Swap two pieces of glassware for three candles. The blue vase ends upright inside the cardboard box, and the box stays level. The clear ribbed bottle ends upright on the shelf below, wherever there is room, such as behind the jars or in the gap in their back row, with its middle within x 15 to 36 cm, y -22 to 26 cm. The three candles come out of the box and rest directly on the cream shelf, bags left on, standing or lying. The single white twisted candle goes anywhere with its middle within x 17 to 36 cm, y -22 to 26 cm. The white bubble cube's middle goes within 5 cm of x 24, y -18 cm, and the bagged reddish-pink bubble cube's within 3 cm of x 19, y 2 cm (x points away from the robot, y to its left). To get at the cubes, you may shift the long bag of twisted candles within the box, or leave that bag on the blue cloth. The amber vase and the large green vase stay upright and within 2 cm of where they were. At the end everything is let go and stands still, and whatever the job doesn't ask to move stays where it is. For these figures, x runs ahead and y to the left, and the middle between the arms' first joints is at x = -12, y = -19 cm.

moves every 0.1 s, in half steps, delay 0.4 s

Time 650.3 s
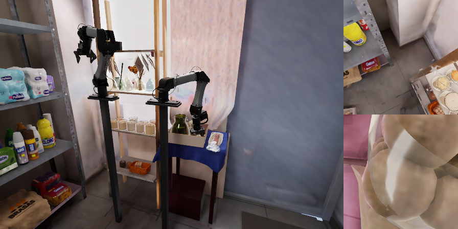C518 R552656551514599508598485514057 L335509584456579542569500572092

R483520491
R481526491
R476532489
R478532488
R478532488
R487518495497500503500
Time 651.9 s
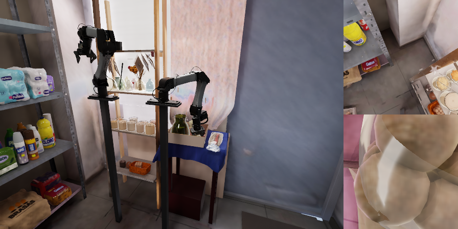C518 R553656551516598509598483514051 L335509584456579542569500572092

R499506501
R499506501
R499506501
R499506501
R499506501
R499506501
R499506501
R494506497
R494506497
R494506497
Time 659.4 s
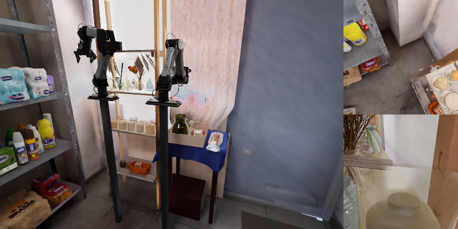C518 R488544606423506563563500577051 L335509584456579542569500572092

R498508504504494499500
R498510504503494500500
R498512504501494501500
R498512504501494501500
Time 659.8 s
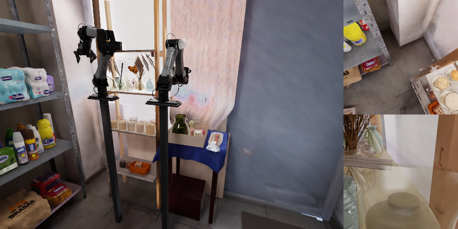C518 R488545606422506563563503578051 L335509584456579542569500572092

R497514503499494501500
R499516501497494503500
R499516501499494501500
R498514504500494500500
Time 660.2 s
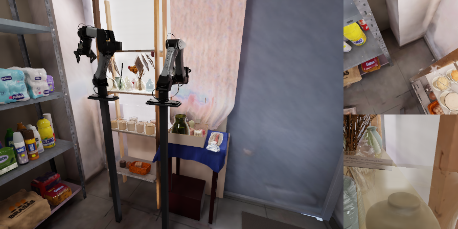C518 R488544606422506563563500578051 L335509584456579542569500572092

R498512504501494501500
R498510504503494500500
R498512504501494501500
R499516501499494501500
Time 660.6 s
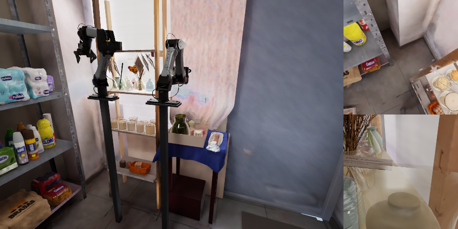C518 R488544606422506563563502578051 L335509584456579542569500572092

R499516501499494501500
R482526519498492504500
R465538536498492504500
R450542546496494507500
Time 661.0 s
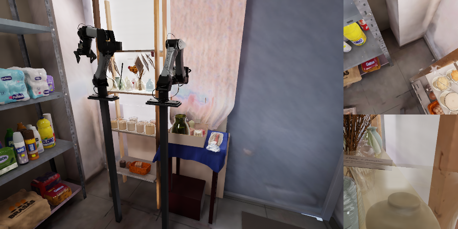C518 R488544606422506563563500578051 L335509584456579542569500572092

R447538546491498508500
R455528545493502507500
R460526545494504505500
R466528540496506504500
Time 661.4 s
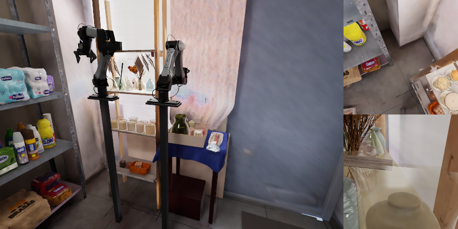C518 R484546608420504560560498580051 L335509584456579542569500572092

R468530538496506504500
R475536532497506503500
R481540529496504501500
R492536521496504501500
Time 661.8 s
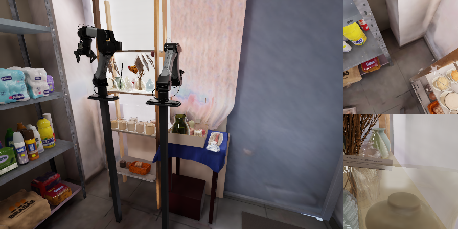C518 R474548613418503558558500582051 L335509584456579542569500572092

R499538517
R502538514
R502540511
R501532510
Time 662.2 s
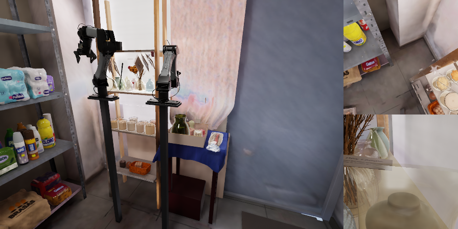C518 R469550616419503559559502581051 L335509584456579542569500572092

R501532510
R501520504
R501506501500502500500
R500506500500502500514
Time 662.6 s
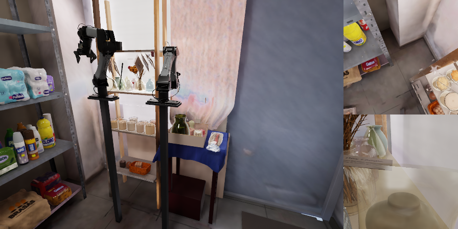C518 R469552617420503559559501580051 L335509584456579542569500572092

R500508500499502501513
R500508500499502501508
R500508500
R500510500
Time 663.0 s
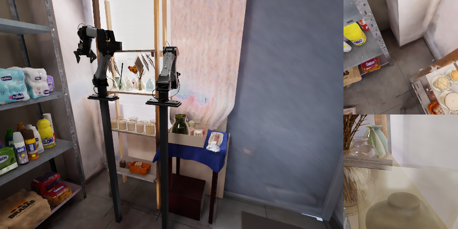C518 R469552617420502559559501580051 L335509584456579542569500572092

R500508500
R500508500
R500508500
R500508500
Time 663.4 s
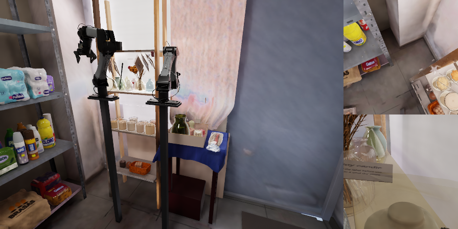C518 R469552617420502560560501580063 L335509584456579542569500572092

R500508500
R500510500
R500510500
R499510499
R499512499
R499512499
R499512499
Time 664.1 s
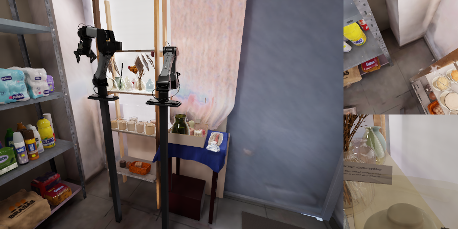C518 R469552617420502560560501580063 L335509584456579542569500572092

R499512499
R499512499
R499512499
R516514488494498500500
R533516477494496500500
R548508466494496497500
R562494461
R568478453502500490500
R571458450508500488500
R573450449512504483500
R571452450512506481500
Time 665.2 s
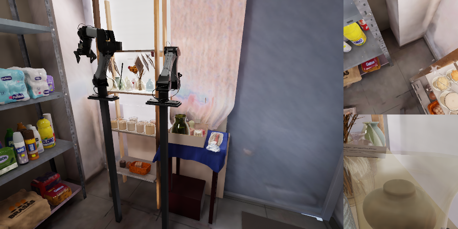C518 R474555614421505561561507579063 L335509584456579542569500572092

R561456448508514479500
R558452448507522475500
R544454442498528474508
R536460439491534476508
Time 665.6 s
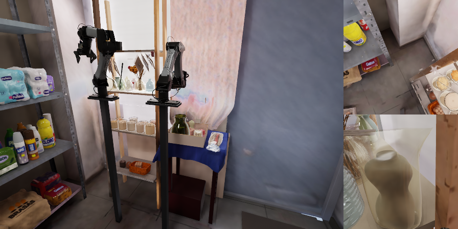C518 R486554607425513564566515574063 L335509584456579542569500572092

R523464437487536477509
R518472437482538481506
R508478438478538482508
R499482438477540484506
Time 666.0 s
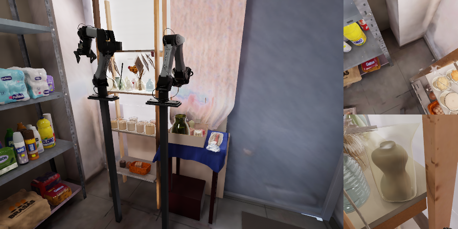C518 R492550596434524571575517564069 L335509584456579542569500572092

R491484440477542484508
R484488441475544485506
R478486453475546488506
R476484462476548489500
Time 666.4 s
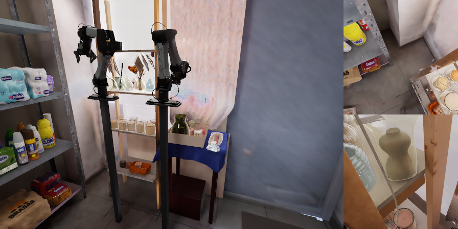C518 R492546584450539578587517547080 L335509584456579542569500572092

R475472476482550492500
R479462487486552494500
R482462492489554494500
R485458498490556493500
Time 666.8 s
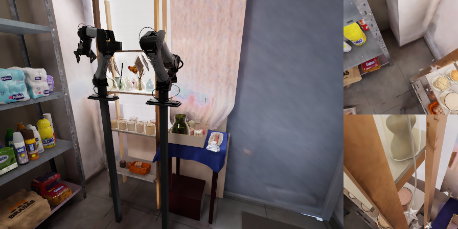C518 R486544575465551579594515532088 L335509584456579542569500572092

R480460502493560493500
R473458509499562493500
R465462519502566493500
R460464524506568492500
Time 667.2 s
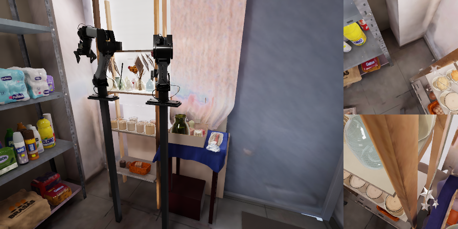C518 R474543568480565574598513516089 L335509584456579542569500572092

R451466532513568493500
R439472535520566495500
R431478540527564497500
R421488541530560497500
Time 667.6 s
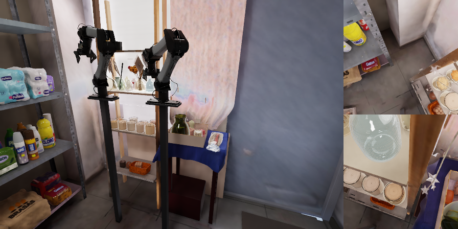C518 R463543566499573568600504496089 L335509584456579542569500572092

R418502547534558496500
R413510551540554496500
R444520563547544492500
R476526574551534490500
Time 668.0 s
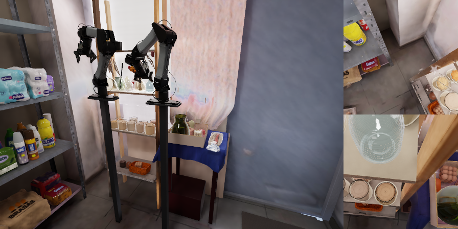C518 R451545569526572564595491471089 L335509584456579542569500572092

R521514579549520485500
R545502581545510480500
R547486560530506480500
R540486528512502475500
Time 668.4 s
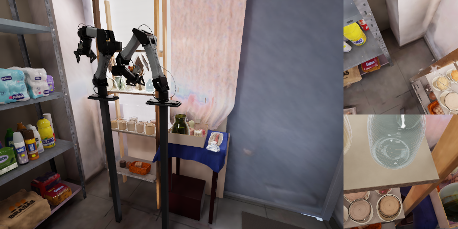C518 R439552575548560564585487449089 L335509584456579542569500572092

R512468513512498489500
R498452510515498502500
R501454507514500503500
R501456507511500503500
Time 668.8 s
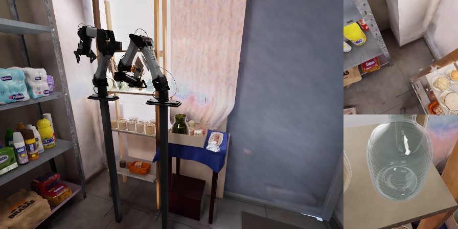C518 R443555584554546571581495441089 L335509584456579542569500572092

R504466507510500502500
R505472506507500502500
R505472506506500500500
R505470506506500500500
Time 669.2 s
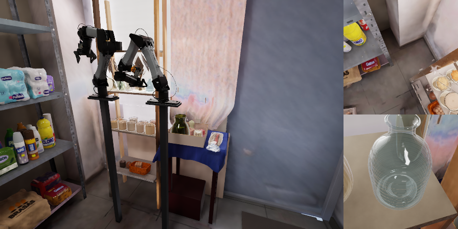C518 R443553585554543572581497441089 L335509584456579542569500572092

R504472507506500500500
R503472506507500499500
R503472506506500500500
R505472506506500500500
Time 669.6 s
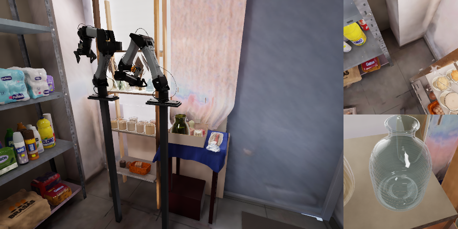C518 R443552585554542573581498441089 L335509584456579542569500572092

R505472506506500500500
R505472506506500500500
R505472506506500500500
R504474504506500500500
R504474504506500500500
R516472526497504508500
R528472548488508517500
R533472565481508523500
R527474576478506529500
R520490566472504526500
R519502553471502522500
R514506536477500513500
R515508530478504512500
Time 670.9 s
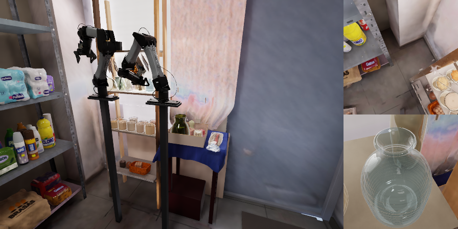C518 R447552592554551567578501437089 L335509584456579542569500572092

R516508529478506512500
R515506527485508511500
R513502526488508511500
R512500524490508510500
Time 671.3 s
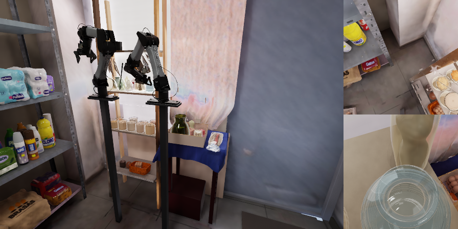C518 R451553599550563560575502434089 L335509584456579542569500572092

R513498526490508510500
R515498525491508508500
R509498519493506507500
R505498514497504506500
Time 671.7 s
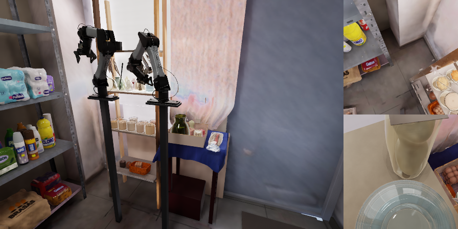C518 R453554601549570552573500431089 L335509584456579542569500572092

R503498506
R504498499500502500500
R507498496
R507500496500500500494
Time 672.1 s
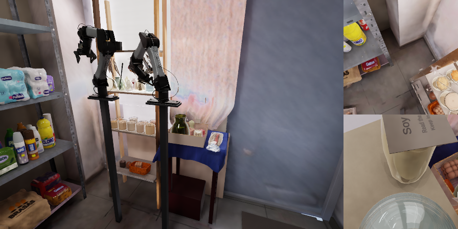C518 R455555603548574547570499429089 L335509584456579542569500572092

R510498496500500500494
R507494499501500499488
R504490502501500499488
R506488503503500500488
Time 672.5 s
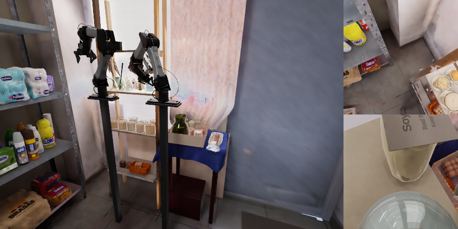C518 R455555603548575546570499428088 L335509584456579542569500572092

R506488503503502500488
R506488503503502500494
R506488503503502500494
R507488504503502500494
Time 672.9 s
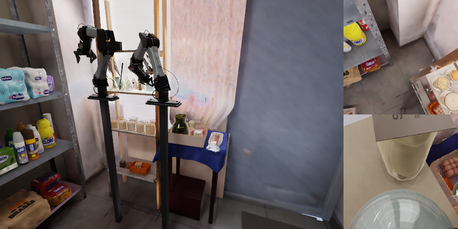C518 R455556602548575546570499428075 L335509584456579542569500572092

R507488504503502500504
R506488503
R504488502
R504488502
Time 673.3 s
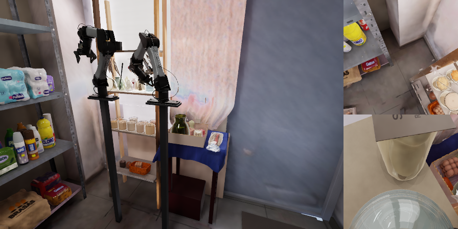C518 R455556602548575546570499428075 L335509584456579542569500572092

R504488502
R506488503
R506488503
R503490503
R503490503
R503488503
R503490503
R503488503
R486464500504500502500
R469440496506500503500
R447444484506504503500
R423454482511506503500
R408472466513508505500
R403490451511510503500
R419492431510510505500
R432486418511508509500
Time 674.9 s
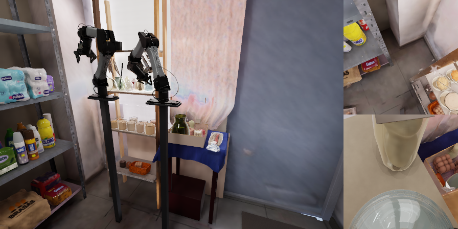C518 R452552598550575543570495428075 L335509584456579542569500572092

R487492413509506513500
R536500412507502513500
R589504417502500511500
R613502433502500511500
